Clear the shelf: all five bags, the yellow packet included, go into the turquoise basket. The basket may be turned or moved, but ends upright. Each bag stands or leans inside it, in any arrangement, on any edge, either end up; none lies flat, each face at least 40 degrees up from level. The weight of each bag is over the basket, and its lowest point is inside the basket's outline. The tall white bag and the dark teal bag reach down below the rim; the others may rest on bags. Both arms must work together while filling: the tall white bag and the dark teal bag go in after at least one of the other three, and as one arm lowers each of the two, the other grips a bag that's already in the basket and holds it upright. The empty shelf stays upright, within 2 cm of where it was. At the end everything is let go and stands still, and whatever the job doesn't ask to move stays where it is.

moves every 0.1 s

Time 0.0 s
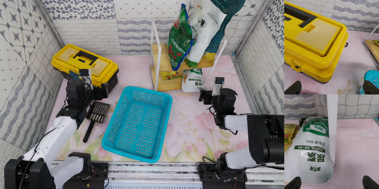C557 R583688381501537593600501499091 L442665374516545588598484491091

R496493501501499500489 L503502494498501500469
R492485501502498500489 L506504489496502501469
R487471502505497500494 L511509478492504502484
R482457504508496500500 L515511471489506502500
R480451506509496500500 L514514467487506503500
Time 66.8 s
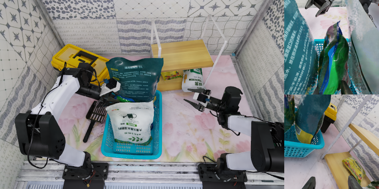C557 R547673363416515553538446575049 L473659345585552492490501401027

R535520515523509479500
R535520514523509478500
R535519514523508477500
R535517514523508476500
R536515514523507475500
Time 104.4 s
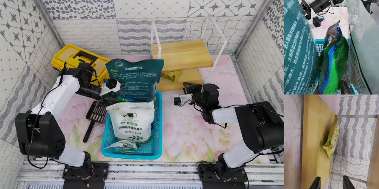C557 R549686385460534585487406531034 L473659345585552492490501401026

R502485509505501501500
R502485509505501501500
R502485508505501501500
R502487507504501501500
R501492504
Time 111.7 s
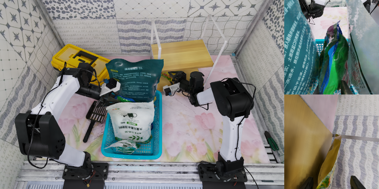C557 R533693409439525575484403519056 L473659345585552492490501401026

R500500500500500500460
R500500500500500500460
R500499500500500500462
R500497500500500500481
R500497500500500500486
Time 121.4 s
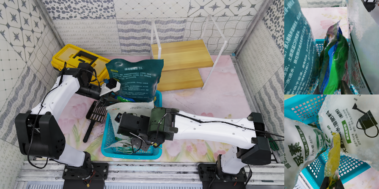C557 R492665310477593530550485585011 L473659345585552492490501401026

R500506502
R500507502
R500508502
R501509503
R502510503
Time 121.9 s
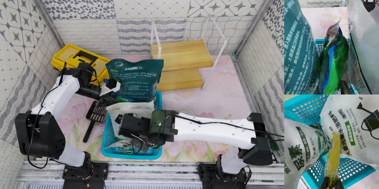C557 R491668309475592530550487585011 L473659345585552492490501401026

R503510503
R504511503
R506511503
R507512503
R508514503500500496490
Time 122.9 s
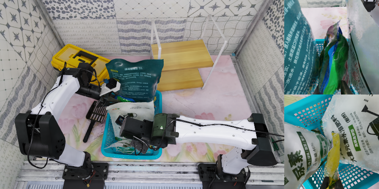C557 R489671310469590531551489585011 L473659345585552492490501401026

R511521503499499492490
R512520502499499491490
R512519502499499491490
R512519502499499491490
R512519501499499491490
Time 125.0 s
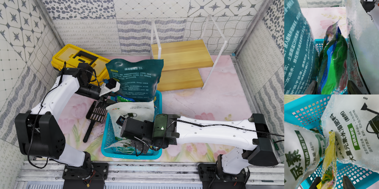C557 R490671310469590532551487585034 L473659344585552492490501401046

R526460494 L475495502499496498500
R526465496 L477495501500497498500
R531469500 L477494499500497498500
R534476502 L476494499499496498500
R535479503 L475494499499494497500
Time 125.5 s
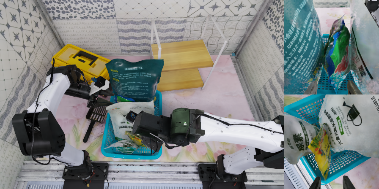C557 R499659308467589532552488585034 L463657347587550499497502400046

R528484502 L481495498499496497500
R521489501 L483495497499495497500
R514493500499498498500 L484495498498494497500
R511494500499498498500 L482495499498493497500
R509494499 L485495498498494497500
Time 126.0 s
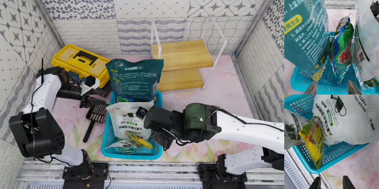C557 R508654310468589533552487584034 L454656348588547508508503400046

R507493498 L488496497498495498500
R506493498 L491496496498497498500
R503494498 L492497496498497498500
R501495498 L492496496498497498500
R500496497 L491497497498496498500
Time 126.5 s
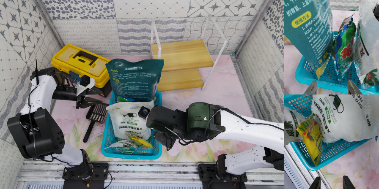C557 R510653310469589533552486584034 L451655348588546513513503401046

R500495498 L492497497498496498500
R499495498 L495497497498498498500
R499495498 L498498496
R499497498 L499498495
L499499496
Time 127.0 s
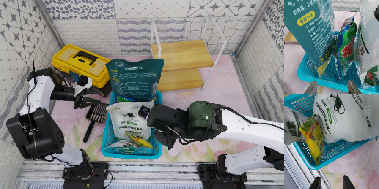C557 R510652309468589532551488585034 L449654348588545515515503401046

L499499497
L499499497
L499499497
L500500498
L500499497
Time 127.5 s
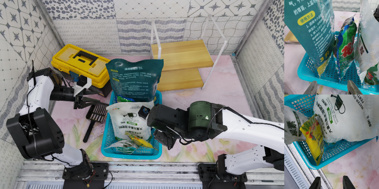C557 R510652309468589532551488585034 L449654348588545515515503401046

L501499497
L501499497
L501499497
L501499497
L501499497
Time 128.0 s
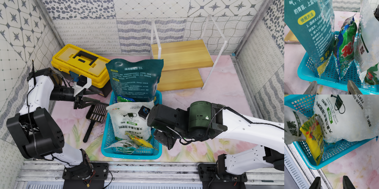C557 R510652309468589532551488585034 L449654348588545515515503401046

L501499497
L501499497
L501499497
L501498497
L501498497
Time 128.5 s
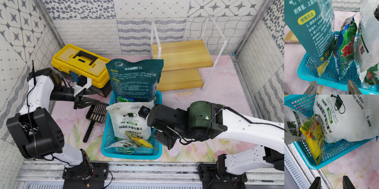C557 R510652309468589532551488585034 L449654348588545515515503401046

L501498497
L501499497
L502499496
L502499496
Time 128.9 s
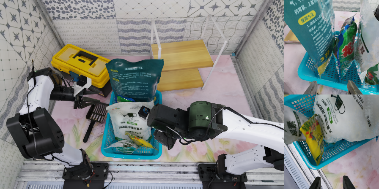C557 R510652309468589532551488585034 L449654349588545515515503401046

L502499496
L501499496
L502499496
L502499496
L502499496
L501499496
L501499496
L502499496
L501499496
L501499496
L501499496
L501499497
done
